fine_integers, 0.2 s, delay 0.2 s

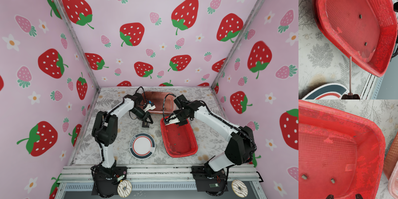R 284 -112 142, 19 25 -95, 92 30 26, 22. L 283 47 133, -29 -71 -64, -51 -45 73, 4. Camera -124 63 878, 63 0 -77, -1 -100 0
28409,-11237,14151,17796,25275,5004,2159,28273,4670,13349,21344,-7764,-465,442

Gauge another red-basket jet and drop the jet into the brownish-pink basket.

17605,-13194,7775,21072,24795,1265,2176,28267,4673,13349,21344,-7764,-465,0
